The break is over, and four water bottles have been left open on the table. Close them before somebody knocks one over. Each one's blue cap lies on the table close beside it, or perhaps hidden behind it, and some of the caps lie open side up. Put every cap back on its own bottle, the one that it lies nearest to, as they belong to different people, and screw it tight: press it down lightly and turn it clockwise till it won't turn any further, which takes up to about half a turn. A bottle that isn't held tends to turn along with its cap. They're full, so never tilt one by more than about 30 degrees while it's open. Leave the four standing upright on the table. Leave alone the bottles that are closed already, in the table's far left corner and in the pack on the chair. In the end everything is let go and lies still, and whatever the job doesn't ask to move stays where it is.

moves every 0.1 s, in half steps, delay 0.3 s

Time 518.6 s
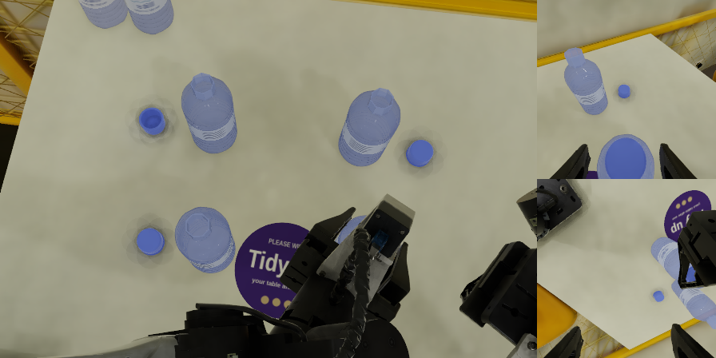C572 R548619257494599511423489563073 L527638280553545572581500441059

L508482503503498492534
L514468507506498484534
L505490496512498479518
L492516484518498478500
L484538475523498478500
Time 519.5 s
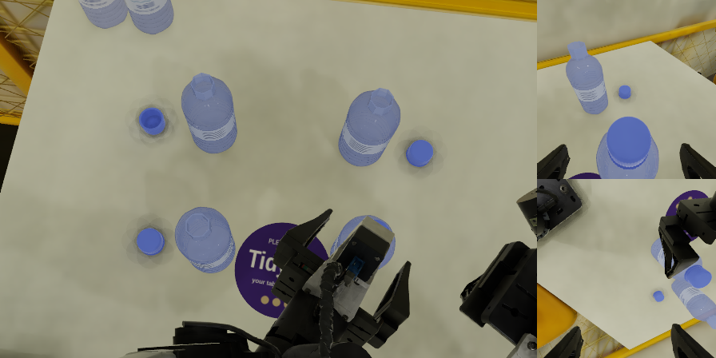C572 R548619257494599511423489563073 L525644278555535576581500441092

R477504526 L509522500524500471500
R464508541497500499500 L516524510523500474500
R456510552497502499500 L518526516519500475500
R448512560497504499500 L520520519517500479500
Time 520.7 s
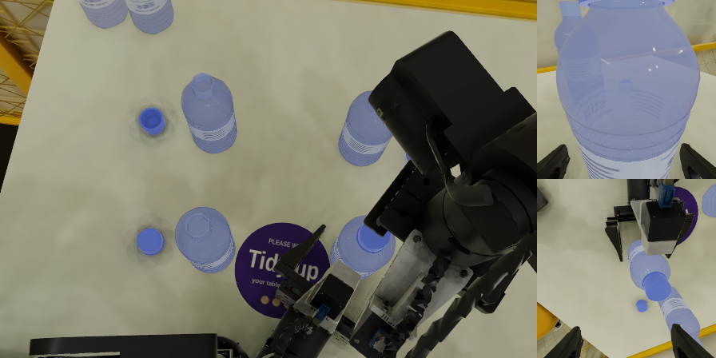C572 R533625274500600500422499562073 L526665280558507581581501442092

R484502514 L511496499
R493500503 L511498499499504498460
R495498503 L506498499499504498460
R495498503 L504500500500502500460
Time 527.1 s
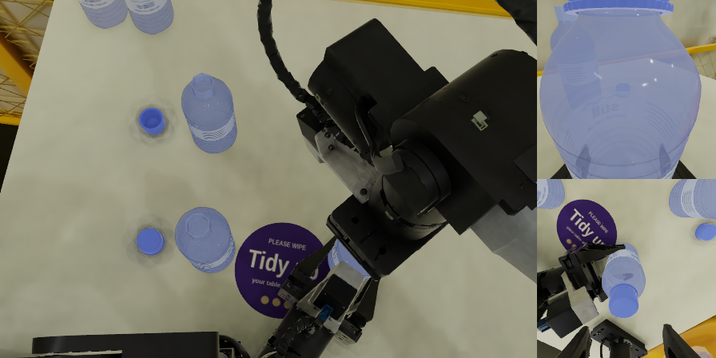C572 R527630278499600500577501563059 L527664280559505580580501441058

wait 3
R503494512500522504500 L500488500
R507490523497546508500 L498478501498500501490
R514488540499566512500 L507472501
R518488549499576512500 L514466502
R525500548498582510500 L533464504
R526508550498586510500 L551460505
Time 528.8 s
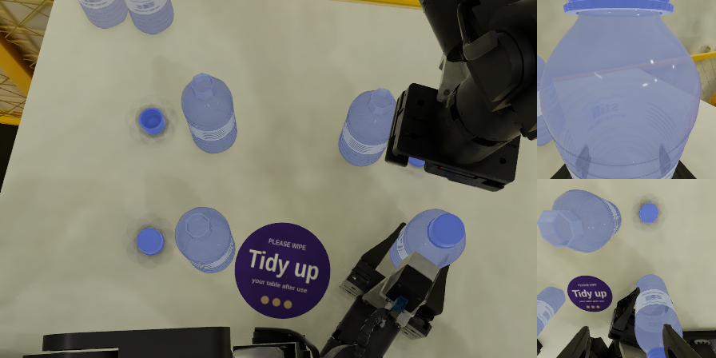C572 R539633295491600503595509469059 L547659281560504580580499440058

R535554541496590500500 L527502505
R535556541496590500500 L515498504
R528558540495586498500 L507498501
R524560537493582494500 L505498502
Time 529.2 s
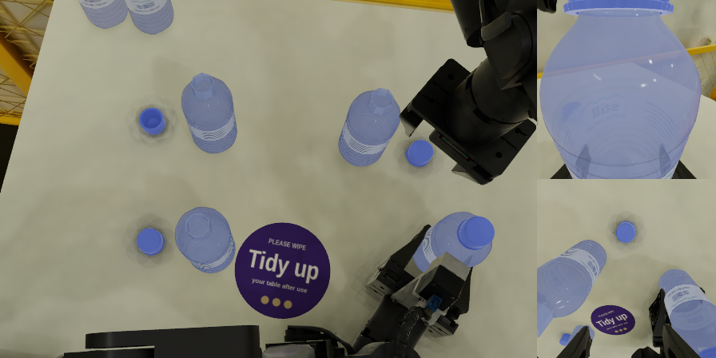C572 R544640302491600504571509431059 L554664282560505580580501440058

R517562536494576492500 L505498502
R514560535495570489500 L505498502
R510548535497558488500 L503498501499498498536
R507540534499548487500 L503498501500498500536
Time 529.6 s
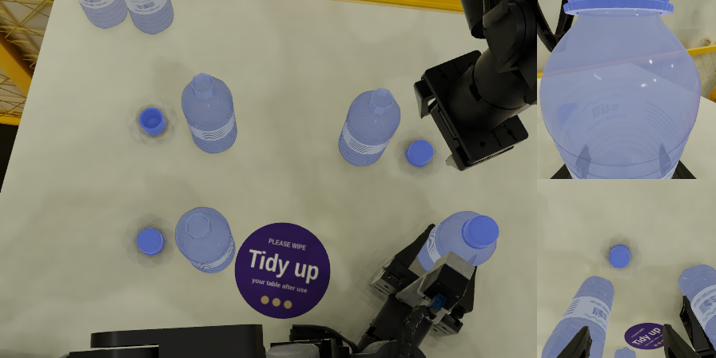C572 R548648307492600503537505407059 L555664282560505580580501440058

R507522525502532490500 L496490497496498502523
R509512514502518490500 L488492493497496508500
R507502506503510492500 L475488481494496511500
R506502504503504492500 L465480468494496511500
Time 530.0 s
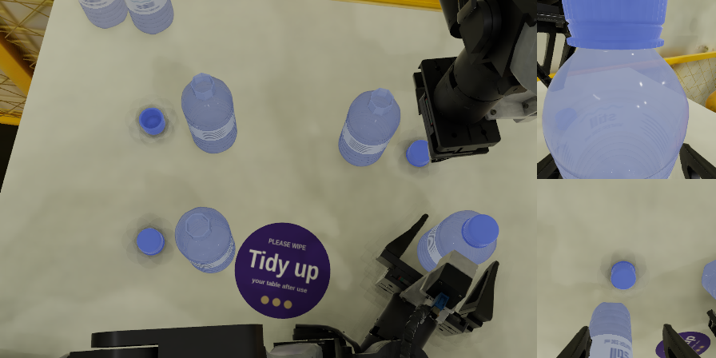C572 R548656312495600499510500401059 L557662282560503580580498440092

R506502504503502492500 L455472451491496509500
R506502504503502492500 L452472430490498507500
R508502503502500495500 L413486450488494512500
R504502500 L373498480488488517500
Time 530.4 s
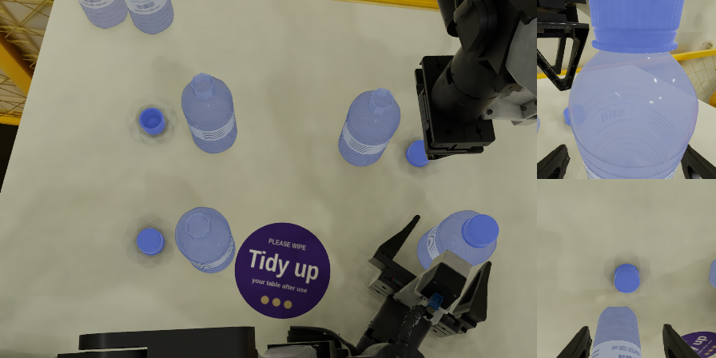C572 R548657312496600500504500400059 L553661281559506581581498441092

L355502544489470519500
L360498592490456516500
L397492630493446510500
R498502496 L421492647494444507500
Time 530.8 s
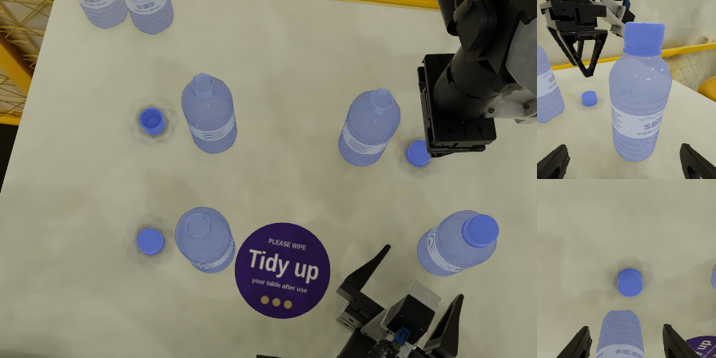C572 R549657313499600501503501400059 L541658273558512580581498442092

R498502496 L450498596497460508500
R498502496 L471500542499478507500
R498502496 L480510500499492512500
R498502496 L486514489500498513500
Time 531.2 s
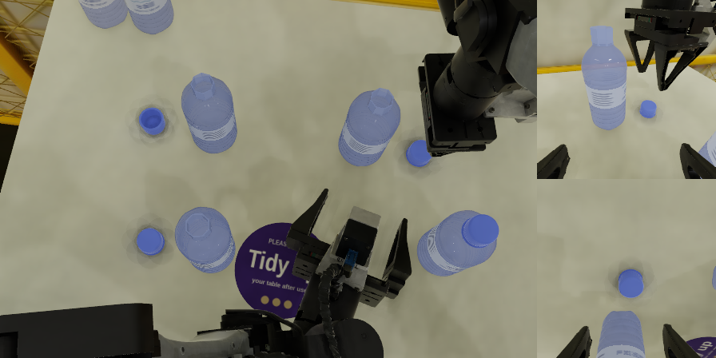C572 R549657313499600502503502400059 L527655294536515592593496464092

L487512491499498512500
L487512491499498512500
L487510491499498512500
L489506494500498509500
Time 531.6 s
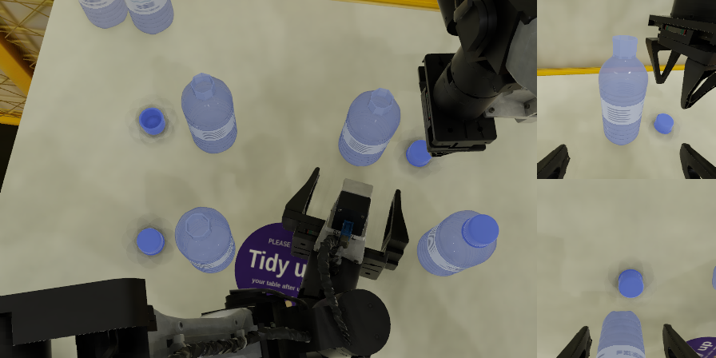C572 R549657313499600501503501400059 L525655298531515594595495470092

L490502498
L494496501
L498492501
L501490502
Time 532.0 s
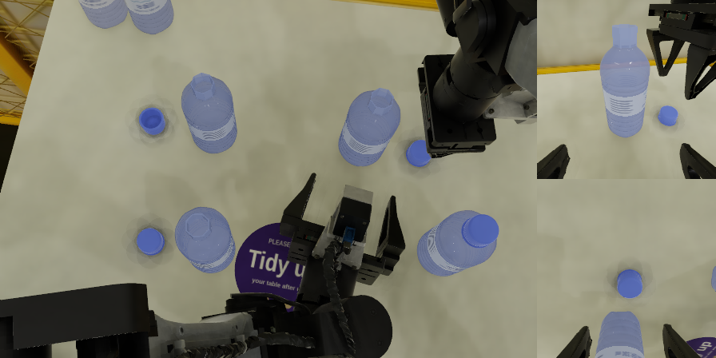C572 R549657313499600501503501400059 L524657297529518594595500470092

L501494502
hold
hold
hold
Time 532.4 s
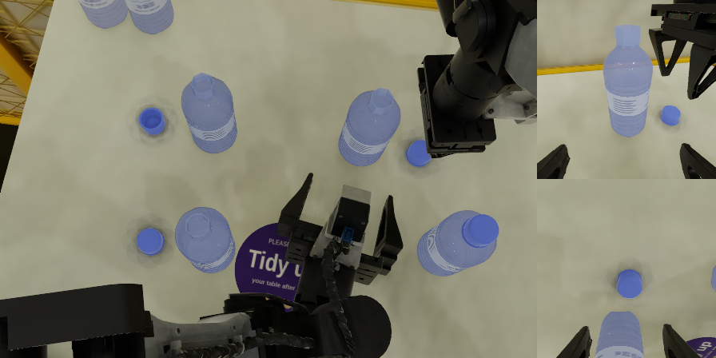C572 R549657313499600501503501400059 L524656297529518594596501471092

R499516503503500501500
R499532507505500502500
R501552506
R500560509
R500562509504500500500
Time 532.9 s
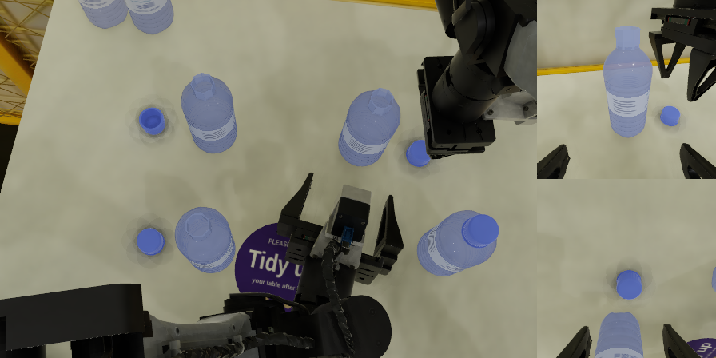C572 R549659313499600501504501400059 L524656297529517594596500471092

R501562511
R501552511502500499500
R500542509
R501524511
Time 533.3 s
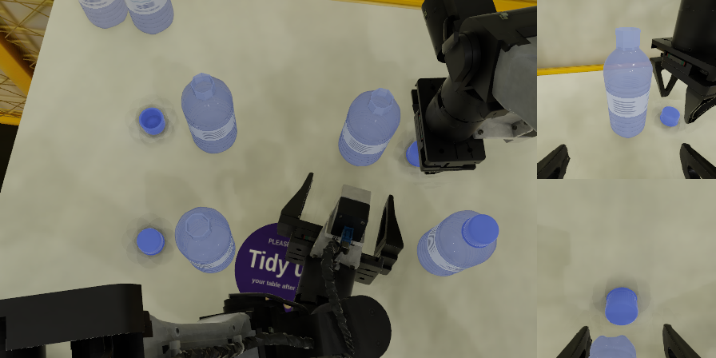C572 R550668311499600500504500400059 L524656297529517594596500471092

R500512509
R502508508
R503506505
R502506504
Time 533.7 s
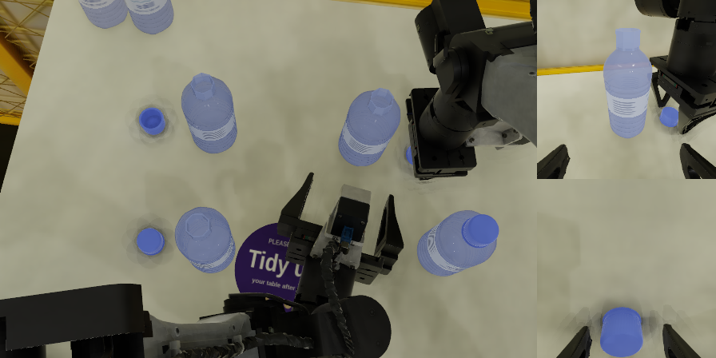C572 R550673311499600500504501400059 L524656297529517594596500471092

R502506504
R503506501
R503506501
R501502502500502500460
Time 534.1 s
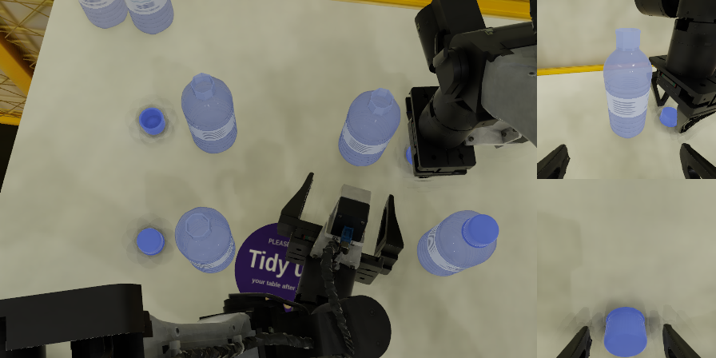C572 R550673312499600501504501400059 L524656297529517594596500471092

R503500501500502500460
R503500501500500500460
R503500501500500500471
R503500501500500500471
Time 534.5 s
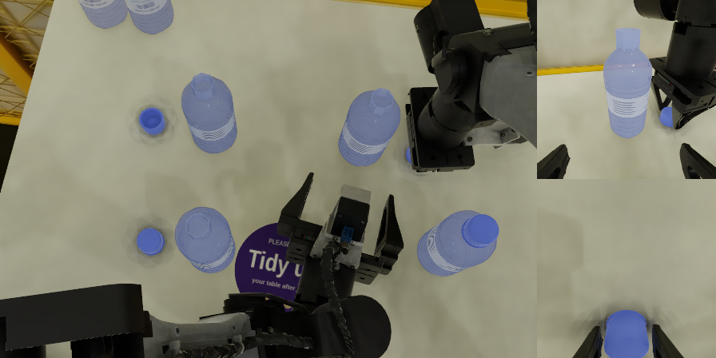C572 R550674312499600501504501400036 L524656297529517594596500471092

R502500499500500500471
R502488495497500499490 L503500501502502499500
R503476488493500499490 L504500500505504496500
R502452486493494499490 L507502506507504497500
R498428492496486502490 L509510509508504498500
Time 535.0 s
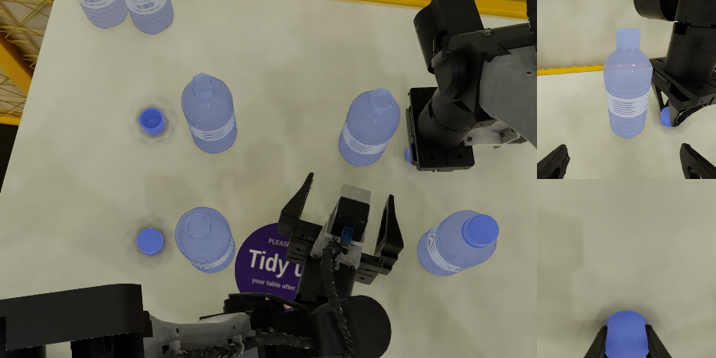C572 R550674312499600501504501400030 L524656297529517594596500471092

R509412500498464505490 L512518516510502502500
R519402502500444509490 L511522524512502501500
R519400502501418511490 L515516533511500499500
R515400499501400511490 L522508538512500497500
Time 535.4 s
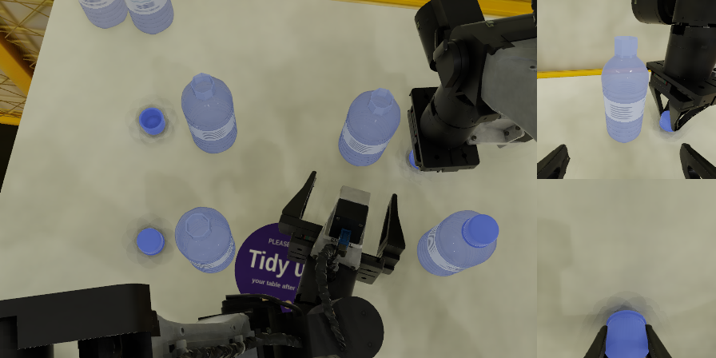C572 R550671310500600497508497400030 L525655297531513594595497469092

R500406496498382510490 L529502544513502494500
R490408493498372510490 L531504547513504494500
R486414493497364508490 L530510559512502497500
R484424490496360506490 L530510570513502499500
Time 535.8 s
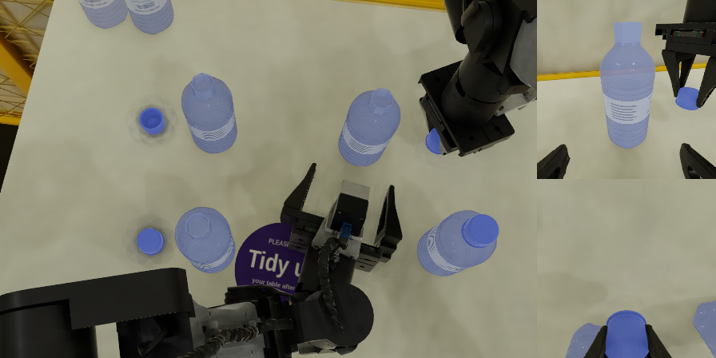C572 R553660312498600495544496410030 L525659302530509595595500470092

R479432488496358506490 L529508566510502498500
R476440487495354504490 L522508556510502498500
R475446490496354502490 L518508534507504501500
R476446491498354501490 L517508517505504502500
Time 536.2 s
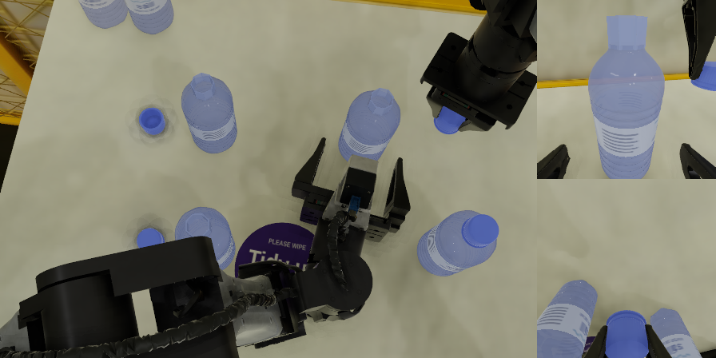C572 R552648314498600496589500454030 L529660311528503596596499472092

R474446492501354502490 L514508507
R475446494501354502490 L511506504
R471448496503354501490 L509508505
R471450498503354501490 L508510503
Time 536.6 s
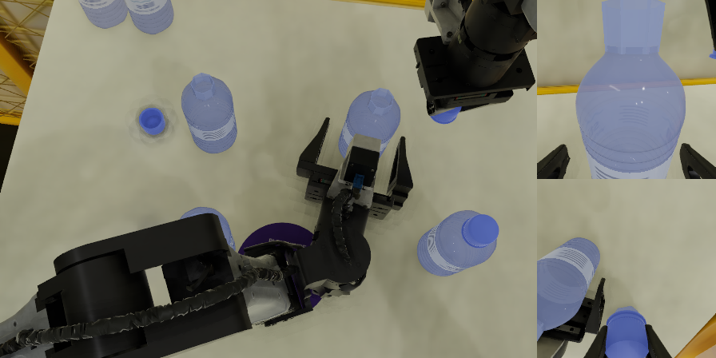C572 R549641314500600496598501522030 L530661317528500596596499472092

R466456498503356501490 L508510503
R462460500504356500490 L506508504
R460468499505360502490 L504504503500502500460
R455472499505362502490 L502500504500500500460
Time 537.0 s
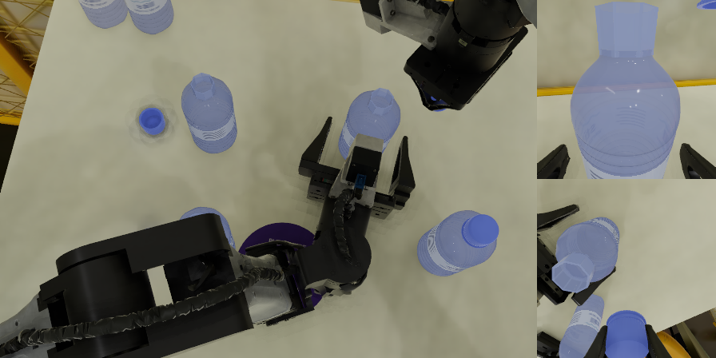C572 R545633315503600500561499580030 L531661317529500596596499471092

R454478502505368502490 L501498502500500500460
R451480503505374502490 L502498499500500500460
R453488502504394503490 L500498500500500500460
R457492503502410504490 L502498499500500500460
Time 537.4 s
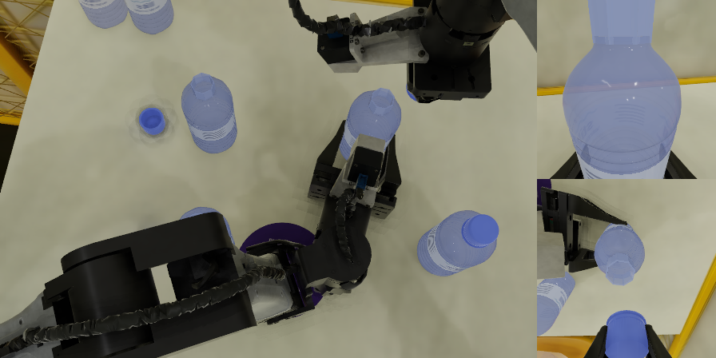C572 R539629316502600504498496600030 L531662317530500596596500470058

R469494499500440504490 L502500499
R479492497498464505490
R484490494499482507490
R483490492499490507490
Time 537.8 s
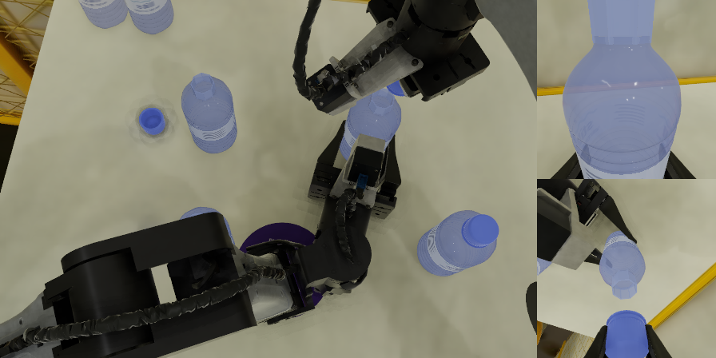C572 R534629318501600507450495586030 L531662317530500596596500470058

R485490492499494507490
R485490492499496507490
R488490493499496507490
R491490495
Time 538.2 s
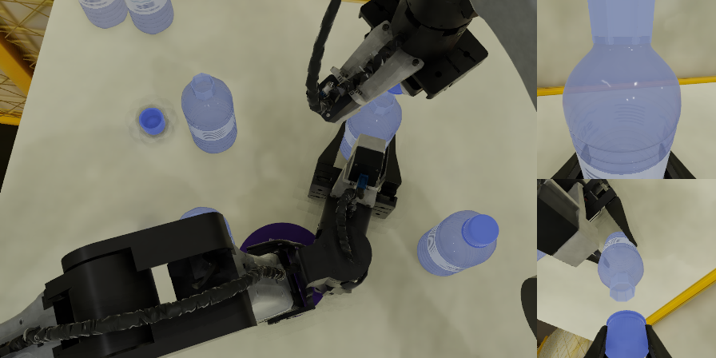C572 R533629318501600507441495581030 L531662317530500596596500470058

R496492495
R499494498
R501496497
R502496499
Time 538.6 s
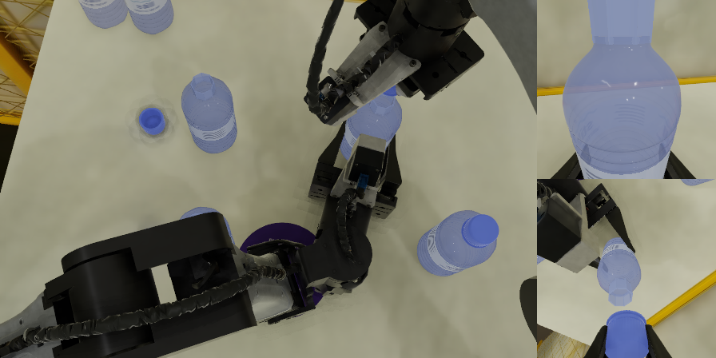C572 R531628318498600506440494579030 L531662317530500596596500470058

R502496499
R502496499
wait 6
R500504496499502498490
R498510492496502497490
R497522493494502496490
R494530496492502497490
R497532499494502496490
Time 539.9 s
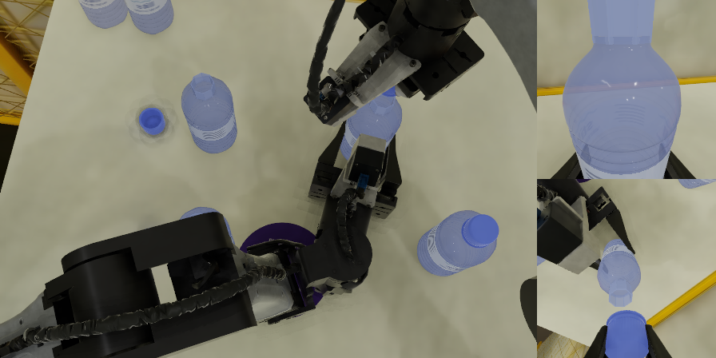C572 R531628317497600505439494579030 L531662317530500596596500470058

R498534501494502496490
R495534504
R494528511499502498490
R494532511
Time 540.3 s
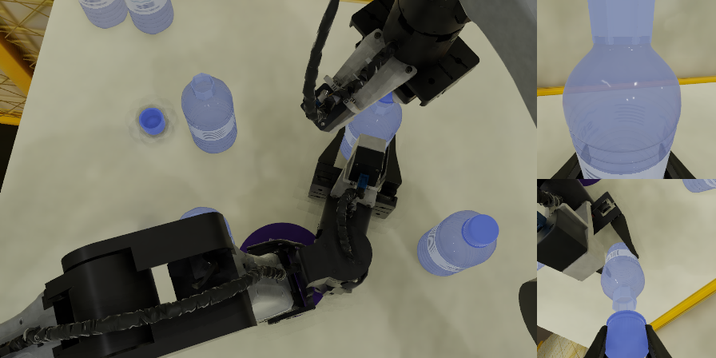C572 R530630316498600503439497579030 L531662317530500596596500470058

R496540511500504500490
R500544504497504499490
R501538502497504499490
R499542498493502499490
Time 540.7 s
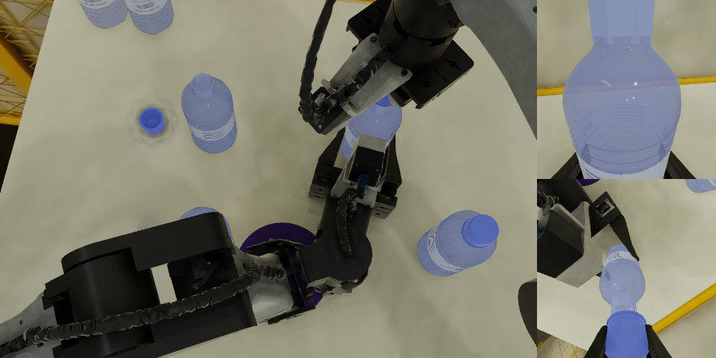C572 R530633316499600502439497579030 L531662317530500596596500470058

R503550496489502496490
R502548495488506497490
R503548492487510495490
R503542492487526495507
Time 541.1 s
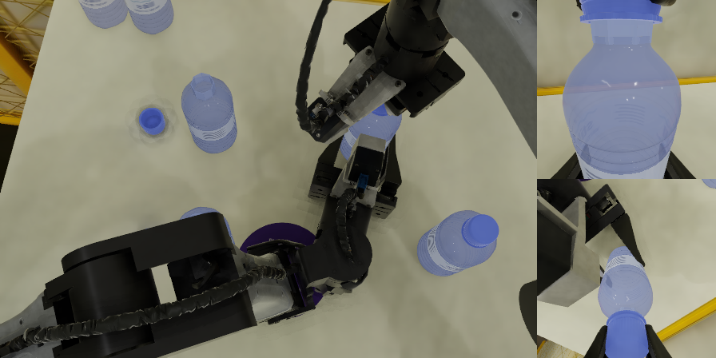C572 R531638316500600500439500579030 L531662317529500596596500471058

R503540492487542495500
R503536492487566495500
R504536494489584494500
R504536494489608494500
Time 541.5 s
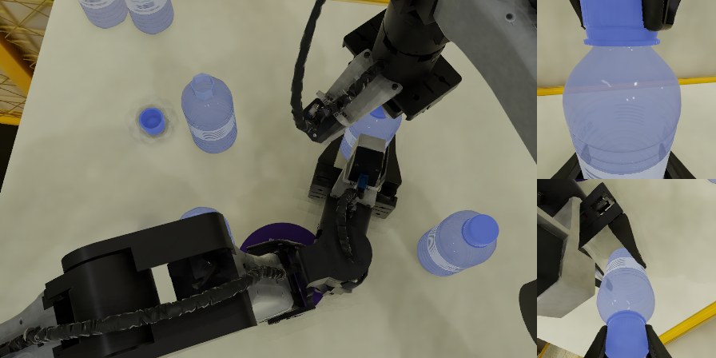C572 R531640316500600500443500582030 L531662317529500596596500471058

R503538492489626494500
R503542492488646493500
R505546491487658491500
R503542492488668493500
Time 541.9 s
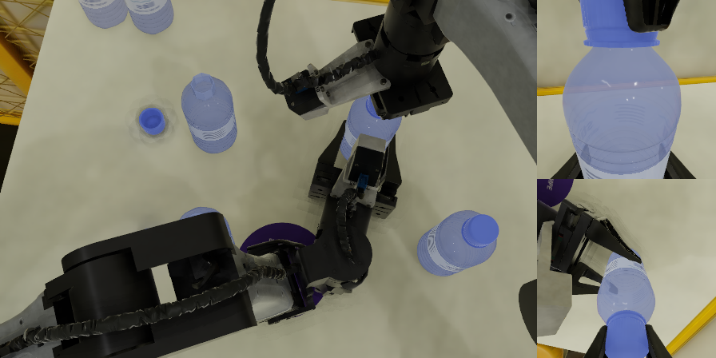C572 R531640316500600500478500597030 L531662317529500596596500471058

R504536494490674493500
R504538494490678493500
R504540494489682492500
R503544492488688493500
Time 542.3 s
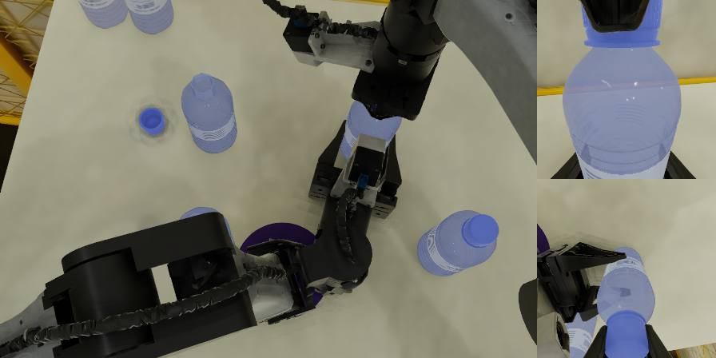C572 R532640316500600500547500588031 L531662317530500596596500470058

R503546492488694493500 L496500502
R500534496491698495500 L496500502
R499522498495704498500 L496500502
R497516499496710502500 L495500503
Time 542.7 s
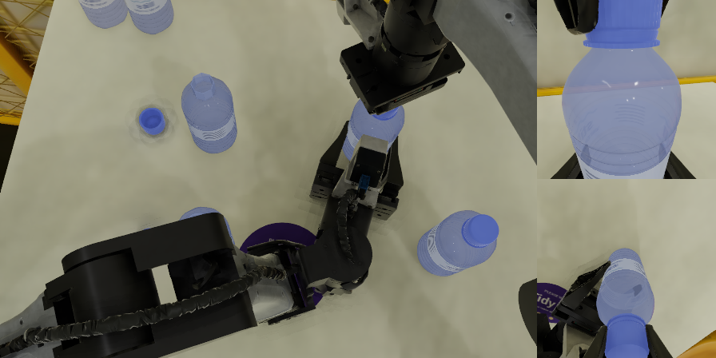C572 R532640315501600500594499533031 L532662317531500595595500469058

R498510501498710501500 L496500502
R497508504499706503490 L496500502501498502508
R497504504501700502490 L496500502
R498504505501670502470
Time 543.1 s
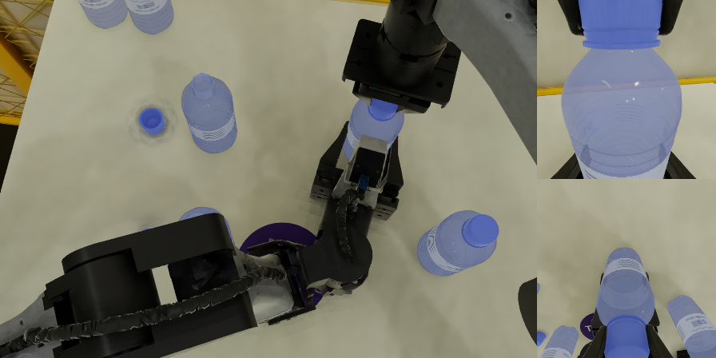C572 R532640314501600500592499461031 L532661317531500595595499469058

R500502509503642501471 L496502502
R501500511503604501471 L496502502
R501494511505570502490 L495502503
R503492505502544499519 L496502502499498503490
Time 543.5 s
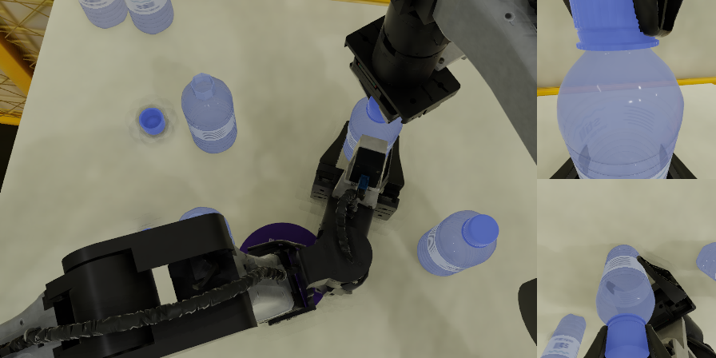C572 R531640313500600498545498411030 L532661317531500595595499469059

R507490501501530497519
R506476504502524499523
R505464506504514498507
R505448511509510500510
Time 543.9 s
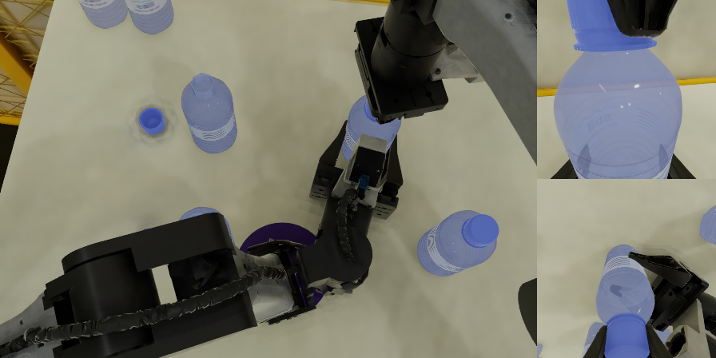C572 R530640313499600498518499402039 L532661317530500595595500470058

R505442511512508501507
R508466503506506499500 L502502499499502498460
R509482500504506498500
R509496500501506497500
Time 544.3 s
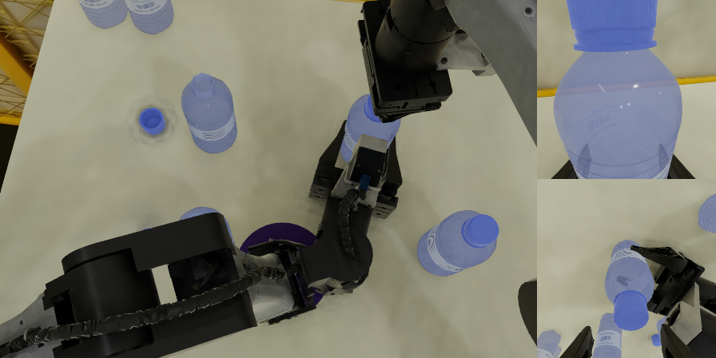C572 R529633315497600503512503401058 L531661317529500596596501471057

R508498503501506497500
R508498503501506497500
R508498503
R507498506
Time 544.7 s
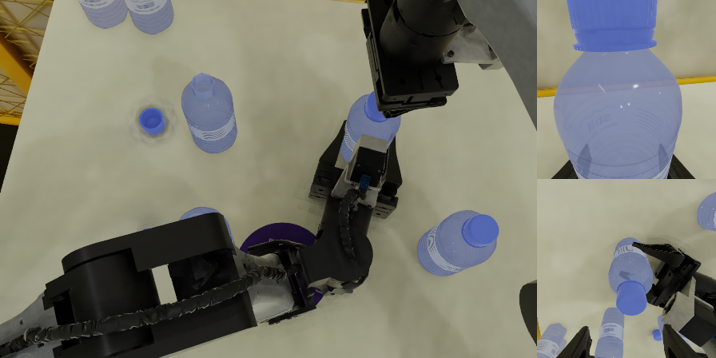C572 R530630314496600504511505401059 L531661317529500596596501471057

R506498504
R504498505
R504498505
R502500504
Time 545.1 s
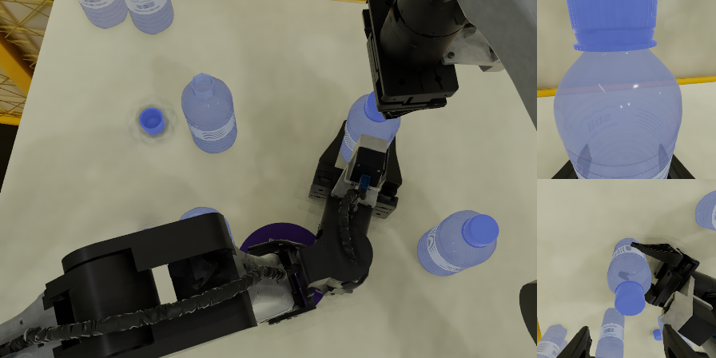C572 R530630314497600504510504401059 L531661317529500596596501471057

R502500504
hold
hold
R500504500
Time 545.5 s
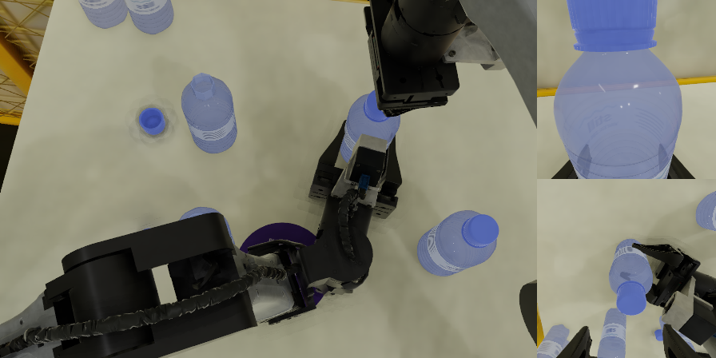C572 R530629315497600505509505401059 L531661317529500596596501471057

R500504500
R500504500
R511492499507490501534 L500502500500500500537
R519478498514480502534 L500504500498500501537
R531466490523472502518 L497492495498500501531
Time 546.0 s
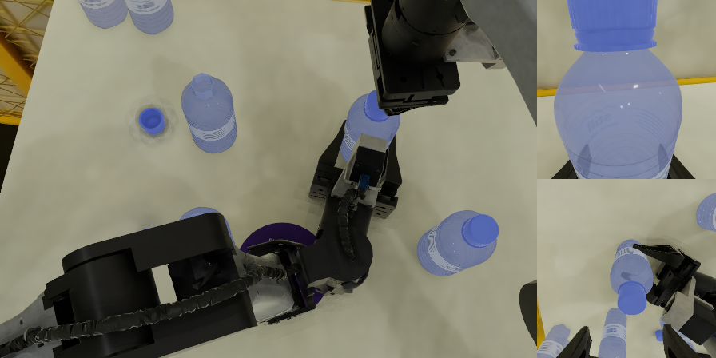C572 R530629315498600505509506401059 L531661317529500596596500471057

R537452489531470505500 L492480488
R533454485538470506500 L488470475498498501500
R524462484541470507500 L488452461496496497500
R514474482544472508500 L490446441494498496500
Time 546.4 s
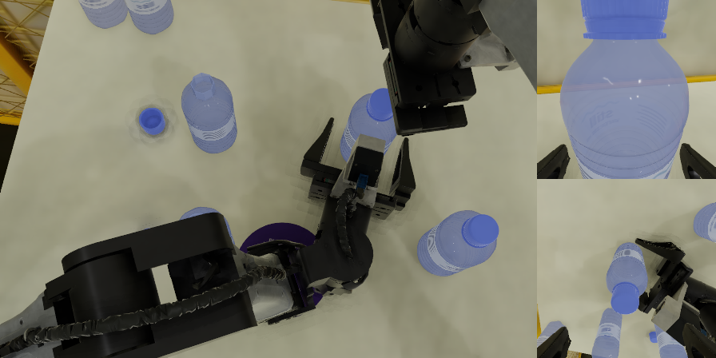C572 R533627312497600509516510402092 L531663317530501596596500470092

R506478484546472509500 L491454420489500496500
R502480486550474512500 L482460429480502496467
R499478487552474513500 L470464446473502495467
R496480486555476514500 L460454472467498491482
